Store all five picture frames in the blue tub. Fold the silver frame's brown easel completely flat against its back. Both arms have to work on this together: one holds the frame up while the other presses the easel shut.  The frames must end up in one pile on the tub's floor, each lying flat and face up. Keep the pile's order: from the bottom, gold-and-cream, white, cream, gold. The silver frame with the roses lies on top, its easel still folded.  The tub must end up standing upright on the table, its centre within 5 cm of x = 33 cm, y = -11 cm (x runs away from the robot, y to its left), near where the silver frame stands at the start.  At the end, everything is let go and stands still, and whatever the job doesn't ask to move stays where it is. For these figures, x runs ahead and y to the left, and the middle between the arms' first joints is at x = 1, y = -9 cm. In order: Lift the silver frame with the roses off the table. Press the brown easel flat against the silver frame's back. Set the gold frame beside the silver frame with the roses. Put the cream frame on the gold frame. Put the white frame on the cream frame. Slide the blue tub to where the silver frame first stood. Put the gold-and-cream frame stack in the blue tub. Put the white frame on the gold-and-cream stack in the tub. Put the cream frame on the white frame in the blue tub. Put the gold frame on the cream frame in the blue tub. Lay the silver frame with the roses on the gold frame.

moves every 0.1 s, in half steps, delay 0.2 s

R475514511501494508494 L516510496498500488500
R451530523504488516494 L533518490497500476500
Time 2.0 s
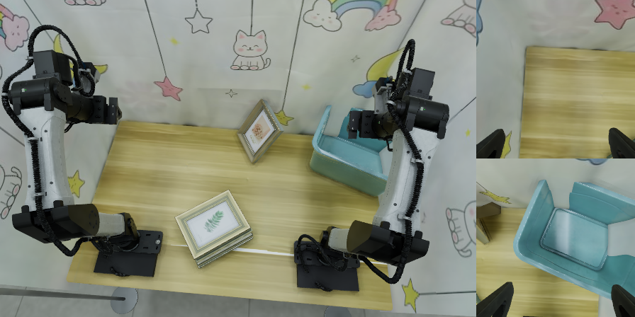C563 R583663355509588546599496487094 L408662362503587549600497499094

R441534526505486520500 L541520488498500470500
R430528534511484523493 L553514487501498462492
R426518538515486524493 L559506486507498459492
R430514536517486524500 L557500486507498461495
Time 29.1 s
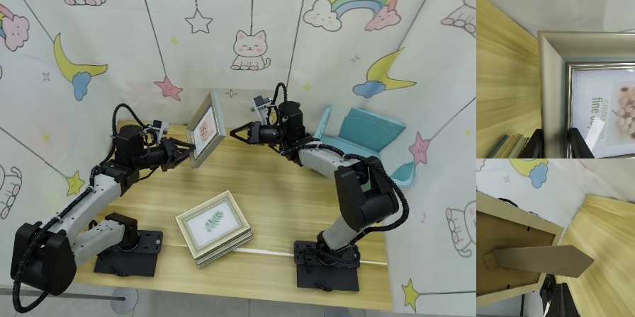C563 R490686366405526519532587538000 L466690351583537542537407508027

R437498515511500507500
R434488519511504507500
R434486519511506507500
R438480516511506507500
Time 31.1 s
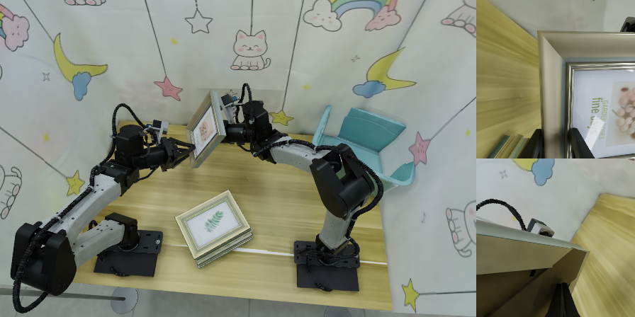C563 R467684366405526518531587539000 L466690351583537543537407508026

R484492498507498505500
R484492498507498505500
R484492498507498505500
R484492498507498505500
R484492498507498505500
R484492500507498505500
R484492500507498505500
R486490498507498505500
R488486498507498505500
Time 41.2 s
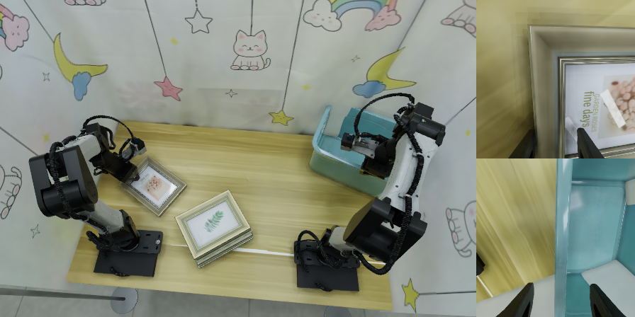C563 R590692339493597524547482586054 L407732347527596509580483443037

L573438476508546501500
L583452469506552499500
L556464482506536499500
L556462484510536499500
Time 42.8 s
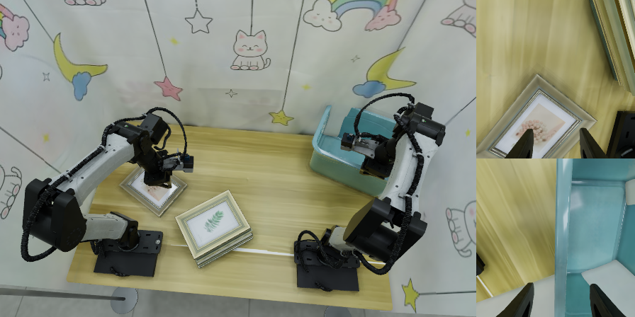C563 R590692339493597524547482586054 L446709333528596492502491400042

L582458483512550498500
L582458483512550498500
L557468490512534498500
L557468490512534496500
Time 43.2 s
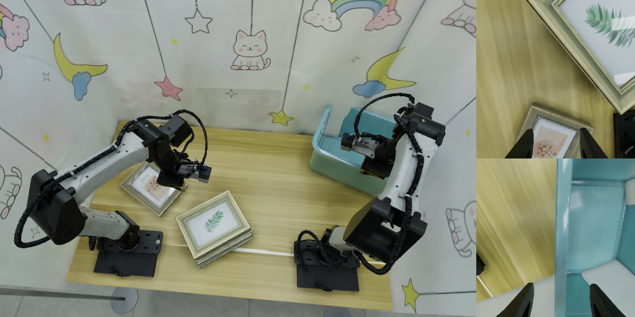C563 R590692339493597524547482586054 L458704329526596487475493403042

L561466486512538498500
L580458483512548496505
L588456480514552496505
L559468488512536496500
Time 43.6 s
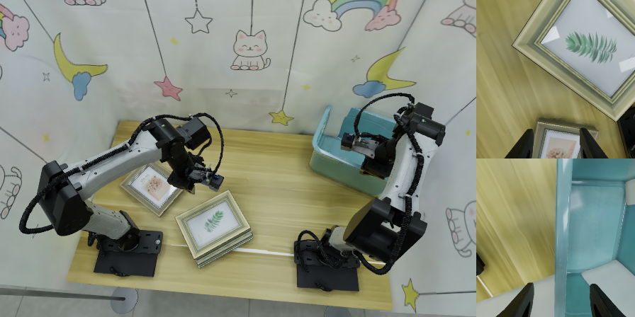C563 R590692339493597524547482586054 L468701326523596484456495410044

L557470486510536497500
L560468484510540499500
L574466482512550496500
L577470475512554496500
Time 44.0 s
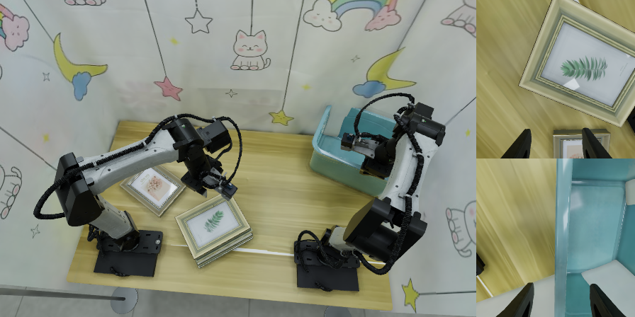C563 R590692339493597524547482586054 L477697324519596482439497421046

L568484477508552499500
L564494479504548503500
L543498488504534503500
L523514493499520506500
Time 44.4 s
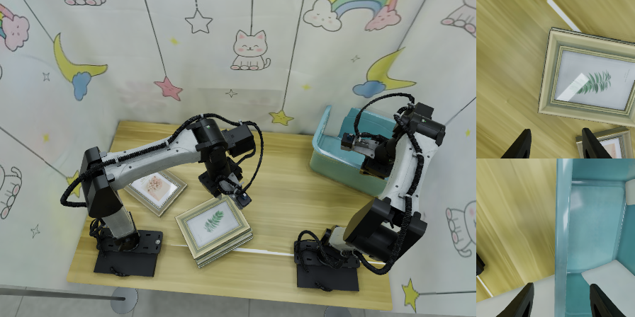C563 R590692339493597524547482586054 L490695320515597479420499440046

L507522495497510506500
L508526499495506509500
L512528496495504507500
L512524496495504505500
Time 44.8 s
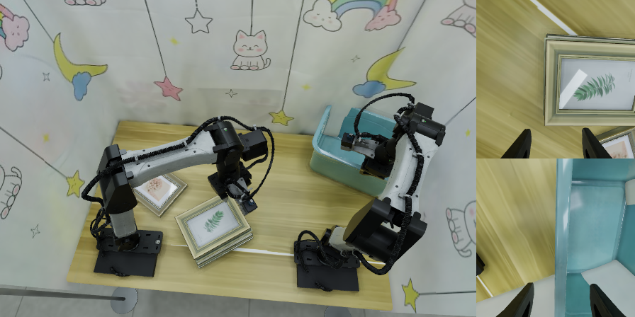C563 R590692339493597524547482586054 L492698320509597476416494446046

L511518494494504503500
L511516494494502503500
L511516492494502503500
L511516492494502501500
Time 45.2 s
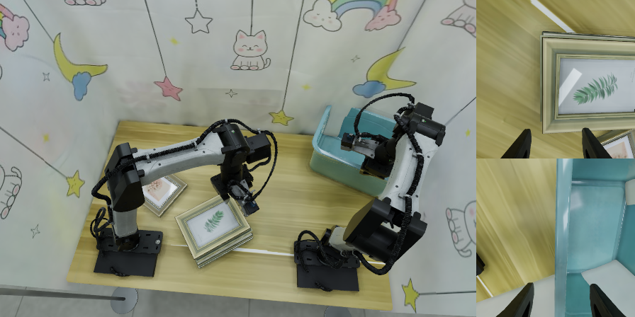C563 R590692339493597524547482586054 L492702320503596474416488447046

L511514492494502501500
L511510492494502499500
L511506492
L511502492
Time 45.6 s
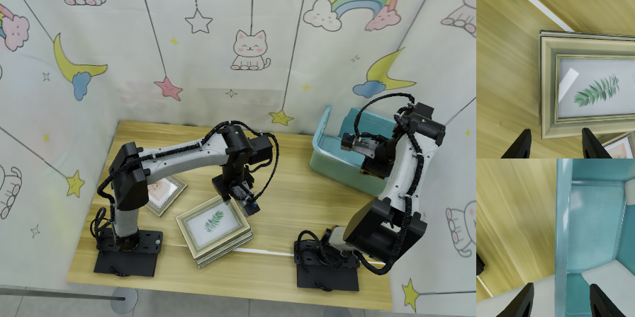C563 R590692339493597524547482586054 L492704320501596472416485447046

L511500494
L511500494
L511500494
L511500494
L511500494
L509500495
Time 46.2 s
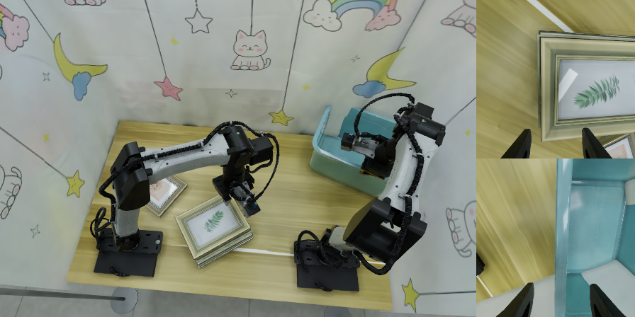C563 R590692339493597524547482586054 L492705320501596471416485448046

L510498497
L508496499
L508496501
L508496501
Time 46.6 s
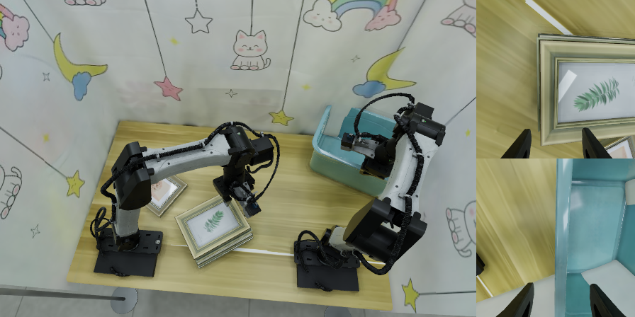C563 R590692339493597524547482586054 L492705319501595470416484448046

L508496501
L508496501
L508496501
L506496501
L506498501
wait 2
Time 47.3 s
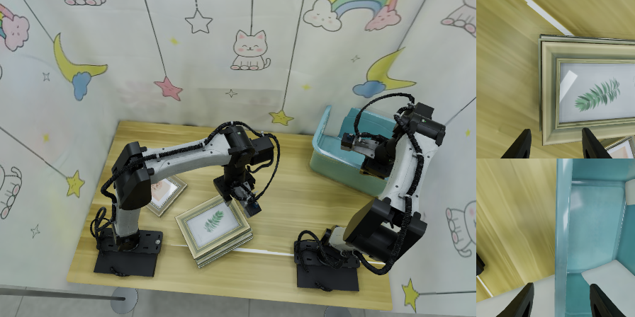C563 R590692339493597524547482586054 L493705319501595470416485448046

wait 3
L504522499
L504546497502504500500
L503568496
L501582494500506502500
L503562496502506500500
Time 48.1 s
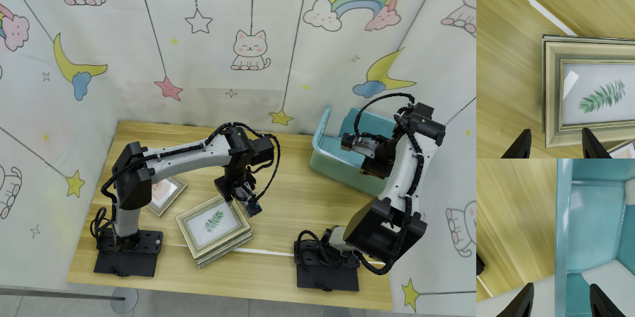C563 R590692339493597524547482586054 L493709319501595470416485448046

L506552499
L504546499
L500538498
L498540498
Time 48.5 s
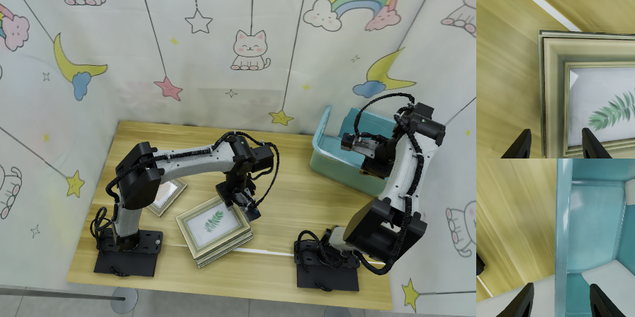C563 R590692339493597524547482586054 L494717319501595470415485450046

L498538498
L496540497
L494534497
L494526497
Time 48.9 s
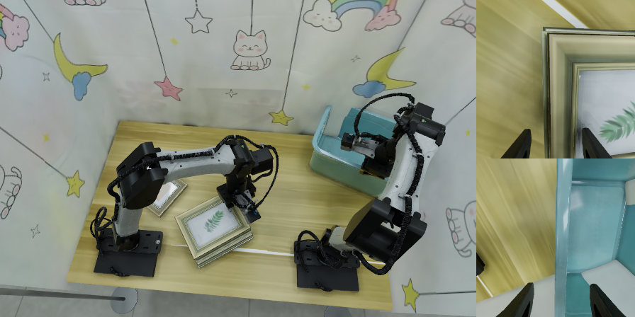C563 R590692339493597524547482586054 L494720319502595470415486450046

L494526497
L494526497
L494526497
L494526497
L491526495
L491526495501502504487
L491526495501502504487
L494526497500502502492
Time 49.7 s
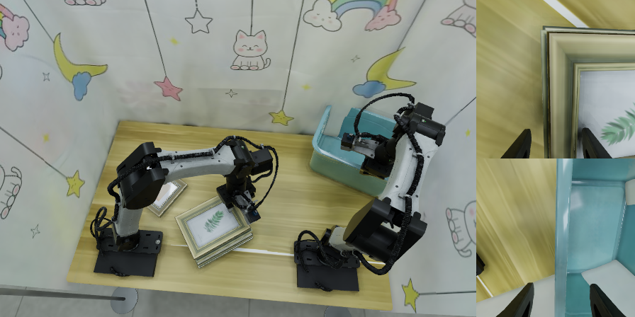C563 R590692339493597524547482586054 L494720319501595470415485450041

L500526500
L500526500
L500526502
L500526502502502500485
L500526502502502500485
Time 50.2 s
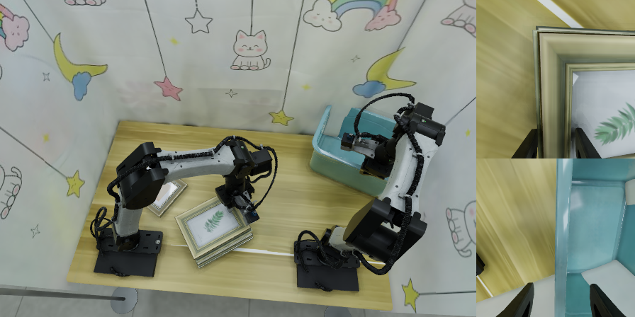C563 R590692339493597524547482586054 L493720318500595469415484450034

L502526502504502499490
L503526504504502499493
L500526502504502499493
L500526502504502499493
